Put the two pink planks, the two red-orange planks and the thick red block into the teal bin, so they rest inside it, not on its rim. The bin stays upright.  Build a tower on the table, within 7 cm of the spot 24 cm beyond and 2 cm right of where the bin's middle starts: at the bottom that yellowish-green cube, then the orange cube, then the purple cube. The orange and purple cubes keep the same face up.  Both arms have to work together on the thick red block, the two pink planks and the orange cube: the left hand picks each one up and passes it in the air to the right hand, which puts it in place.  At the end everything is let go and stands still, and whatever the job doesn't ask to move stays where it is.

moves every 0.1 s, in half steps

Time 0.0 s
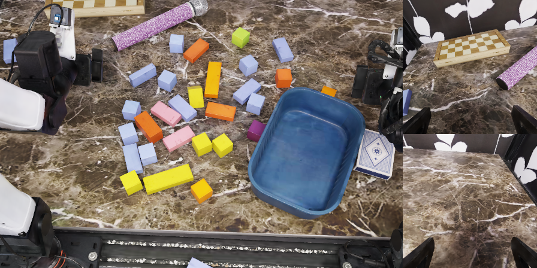C560 R593661380523547585597487481093 L433654392498538593598517495093

R500502498496500500500
R500506494494500500500
R492500496486496501500
R482490501482492501500
R449476522476478499500
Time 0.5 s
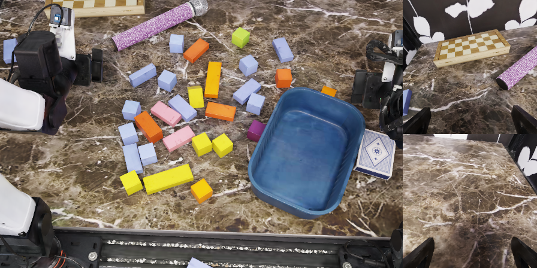C560 R593663378522555581598486483093 L433654392498538593598517495093

R418466544472466497500
R378478556462450496489
R358494554452440492489
R350516547442436491480
R348530537435434489486
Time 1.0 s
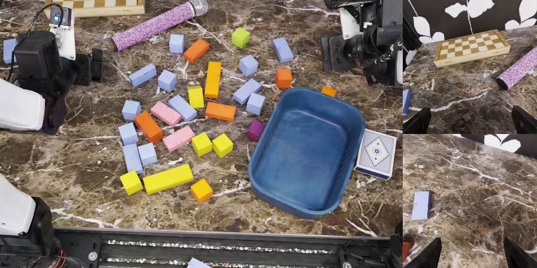C560 R568656394498569572597484518072 L433654392498538593598517495093

R351530527433434489478
R351526523433434489485
R353522521431434489487
R357520517427432487495
R368522514439438489500
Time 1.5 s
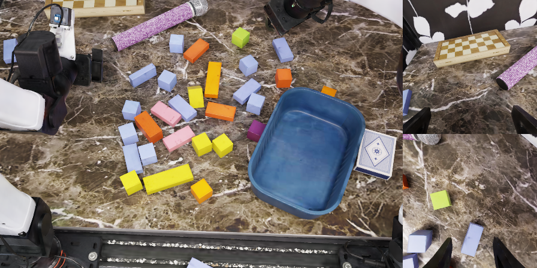C560 R536655411479588542580491559049 L433654392498538593598517495093

R382524507452444490500
R421538484464458492500
R449544476474468493500
R482544461476480493500
R495532468482488495500
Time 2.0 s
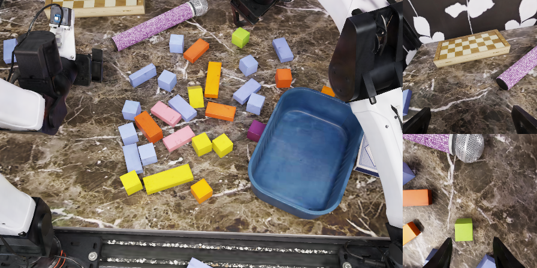C560 R522660416475593525566497575049 L433654392498538593598517495093

R499520474486492497500
R497512482490494498500
R493510486494496500500
R493512486494496500500
R495512486494496500500
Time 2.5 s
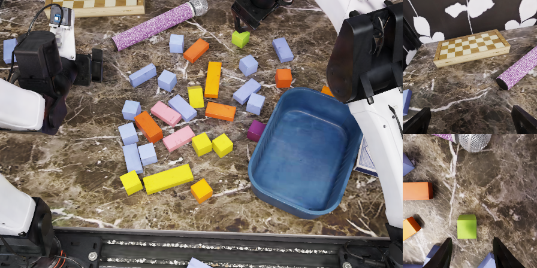C560 R523662414476595522565499576049 L433654392498538593598517495093

R492500492
R494498492
R494498492
R496498494
R498500496
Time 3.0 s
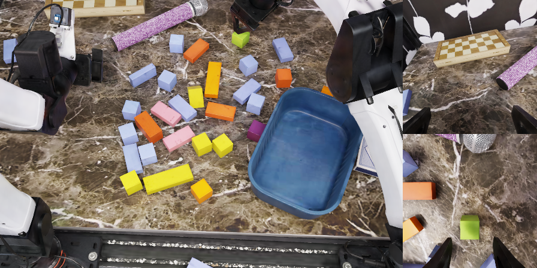C560 R522662413475595521564500577049 L433654392498538593598517495093

R500498496
hold
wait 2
R496502508504500502500
R493506516506500504500
R491522512506500504500
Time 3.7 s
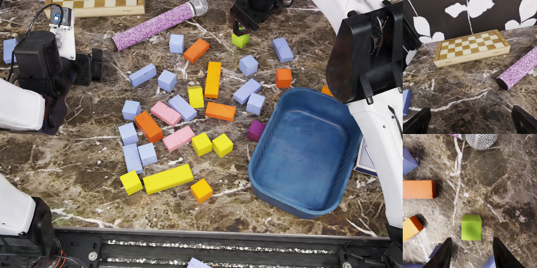C560 R522663413475595520563501577049 L433654392498538593598517495093

R490532510506500504500
R492540506
R491518512508502504500
R489492521514502505500
R491482520514502505500
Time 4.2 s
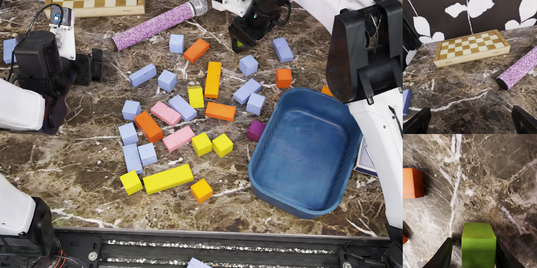C560 R522675411476596516563503578049 L433654392498538593598517495093

R493480516512502505500
R495478516510502504500
R495478514508502504500
R495480512508502504500
R495478512508502504500
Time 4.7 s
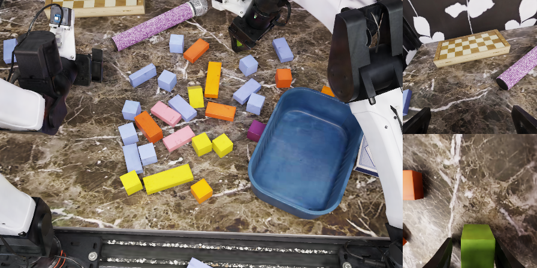C560 R522675411475595517563502578049 L433654392498538593598517495093

R495480512508502504500
R496480510506502502467
R498480508504502502467
R498482506504502502483
R498484506504502502489
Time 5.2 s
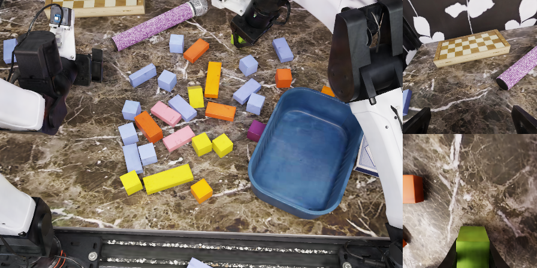C560 R521674412474595519563501577029 L433654392498538593598517495093

R498486506502502502489
R500492504502502500489
hold
R502504500
R502504500
R502504500
R502504500
R502506498
R502506498
R502506498
R502506498
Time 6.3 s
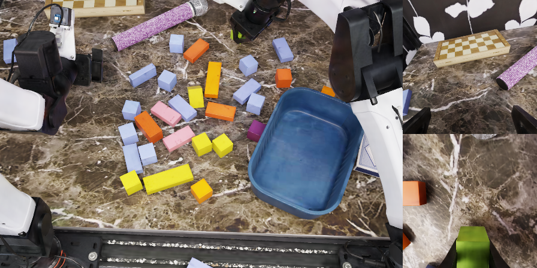C560 R521671413474594521564500577029 L433654392498538593598517495093

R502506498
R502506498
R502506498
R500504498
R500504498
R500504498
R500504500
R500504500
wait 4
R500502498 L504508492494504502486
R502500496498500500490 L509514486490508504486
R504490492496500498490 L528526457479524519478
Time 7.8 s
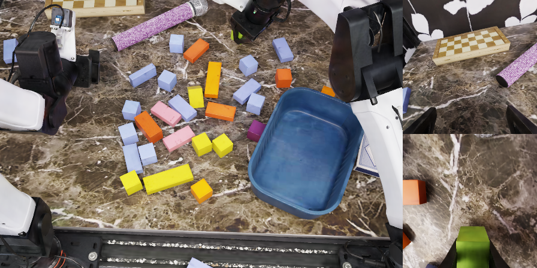C560 R521671413474594521564501577029 L433656391498541591598518494077

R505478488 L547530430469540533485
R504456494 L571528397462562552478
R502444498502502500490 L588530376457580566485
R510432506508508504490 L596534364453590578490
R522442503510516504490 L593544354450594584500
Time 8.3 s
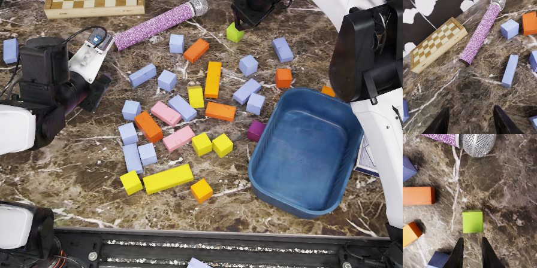C560 R521663413474594523565499576019 L448655374517557581577544453050

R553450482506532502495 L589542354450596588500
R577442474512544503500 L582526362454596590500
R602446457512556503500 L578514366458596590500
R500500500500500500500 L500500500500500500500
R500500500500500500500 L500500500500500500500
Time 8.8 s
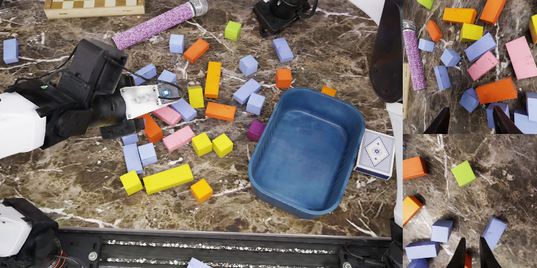C560 R531657406480594527578499563017 L465657356525577558527552419050

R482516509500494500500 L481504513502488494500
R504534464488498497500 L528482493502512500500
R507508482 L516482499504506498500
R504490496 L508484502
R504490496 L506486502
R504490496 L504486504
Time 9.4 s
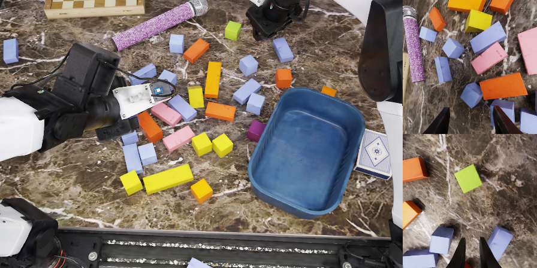C560 R530662404481596522577500564017 L465657356525577559528552420050

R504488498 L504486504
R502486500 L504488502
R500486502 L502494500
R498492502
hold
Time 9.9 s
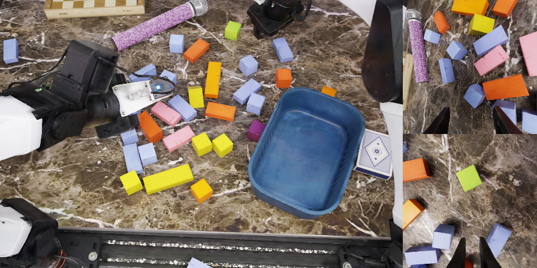C560 R530660404481595523577500564017 L465656357526576560529553420050

R500504502
R500504502
R492504502500494504510
R482502505500490506510
R459498524503470516516
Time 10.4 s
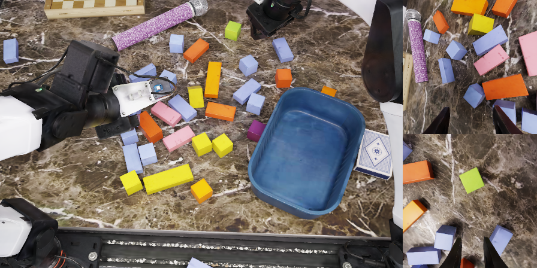C560 R529659404478595523575501566029 L465656357526576560528553420050

R440496541507452522510
R429504563515436523515
R435534561515430519511
R458562540506442510507
R477572519500458504500
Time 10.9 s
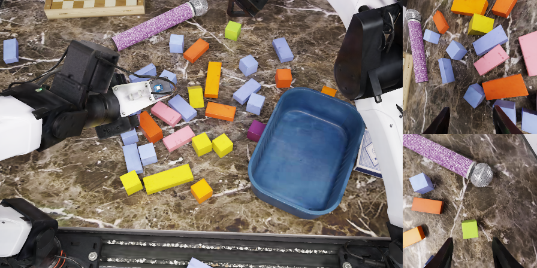C560 R517655419456585527549497587047 L465656357526576560528553420050

R494568496492474498500
R497554488490484498500
R499542488492490498500
R501540488492494498500
R502540490490496498500
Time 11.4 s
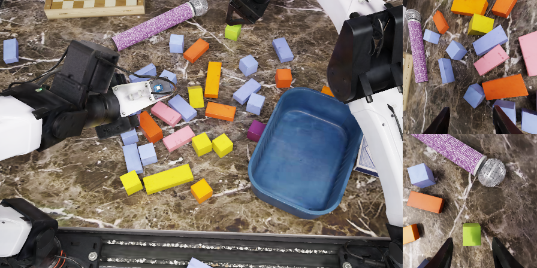C560 R516661418454586522542499591048 L465656357526576560528553420050

R502526496494498500500
R500514500
R502522498
R502522498
R502522498
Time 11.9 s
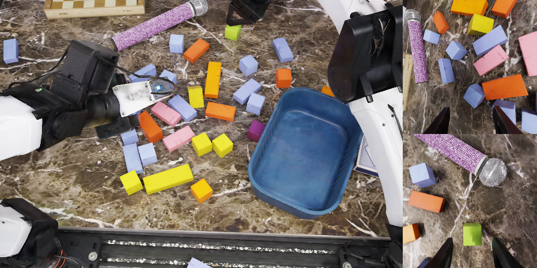C560 R516660418453586522541499591048 L465656357526576560528553420050

R500522498
R500520498
R500514498
hold
R500492500
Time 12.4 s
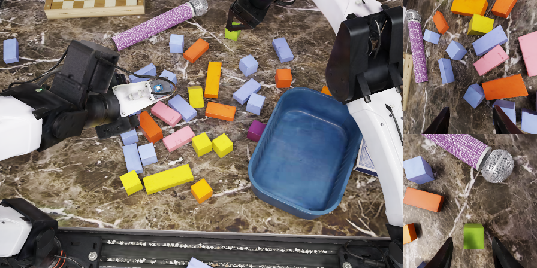C560 R516664418454587520541501591048 L465656357526576560528553420050

R500492500
R500492500
R500492500
R500494500
R500494500
R500494500
R500494500
R500494500
R500494500
R500494500
R500494500
R500492502
R498488504
R498486504
R498486504
R496488508506500502500
R496490510508500502500
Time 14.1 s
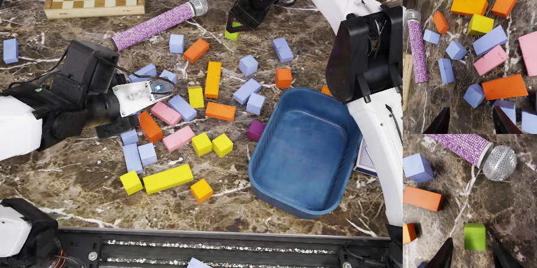C560 R516665418454587519541502591048 L465656357526576560528553420050

R497500512508498502500
R498514510
R502528508
R504542502
R506538498498500498500
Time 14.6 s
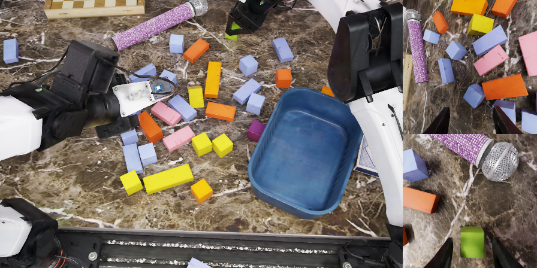C560 R516669418454586520540500592048 L465656357526576560528553420050

R506522500
R502504506
R504502504
R502498504
hold
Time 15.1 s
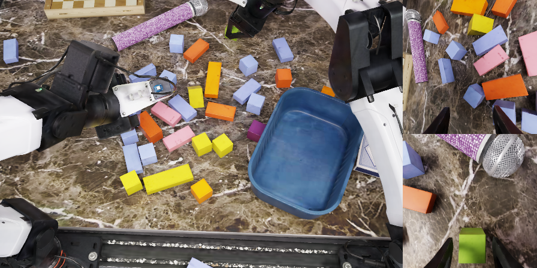C560 R516671419454586521540500592048 L465656357526576560528553420050

hold
hold
R504500500498500498469
R504502500498500498469
R502502500498500498483
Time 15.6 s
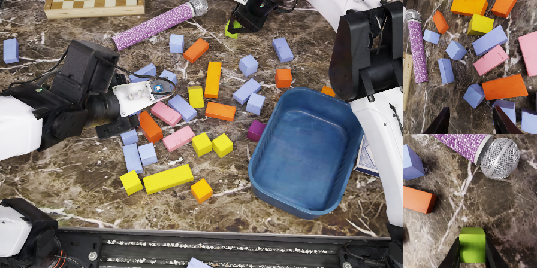C560 R517669419453586521540499592028 L465656357526576560528553420050

R502510496498500498489
R502512494496500498489
R502512496496500498489
R502510496
R500510498
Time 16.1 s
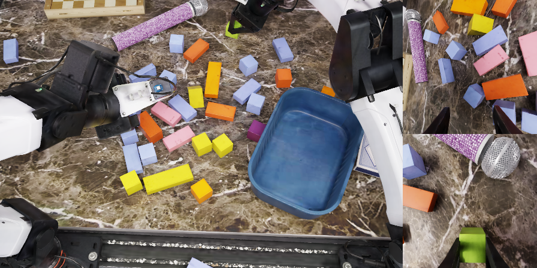C560 R517669419454586521540500592028 L465656357526576560528553420050

R500510500
R500512500
R500512500
R500514500
R500514500
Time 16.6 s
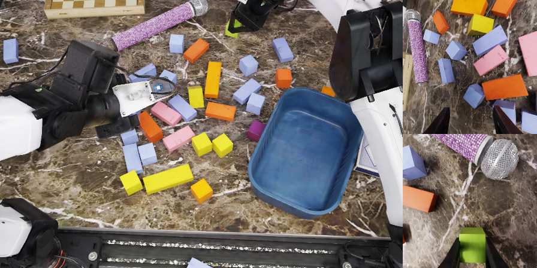C560 R517669419454586521540499592028 L465656357526576560528553420050

R500514500
R502510498
R500504498
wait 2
R502496498 L498504496496500504500
R502494496 L494508490494502508500
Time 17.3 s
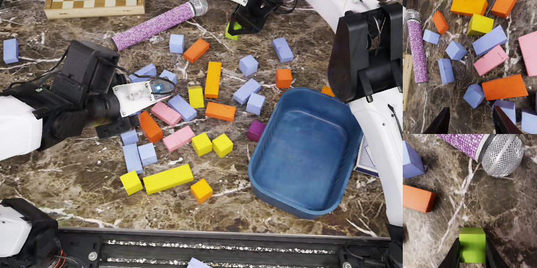C560 R517670419454586520540500592028 L465656356526576559528553420050

R502478494 L499514474487510519500
R504460492 L500516460481518531500
R504428504508508502490 L519512439476536545500
R507396516518512505490 L531508425474550555500
R531386511524532507490 L546504408471564563500
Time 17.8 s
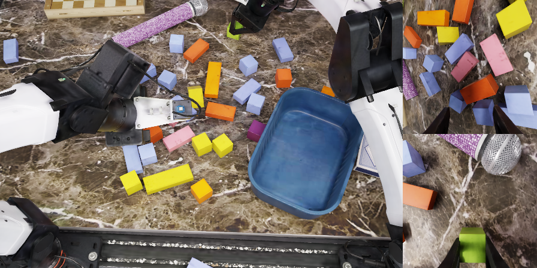C560 R518669418456587520542500591028 L473657347523586545499546411050

R554374500526548509490 L549506398469572569500
R595392466520572507490 L549504394469576575500
R618410453520588507490 L545504392471578577500
R635440438514600507490 L545504396475576573500
R637456438512604509490 L544504402479574567500
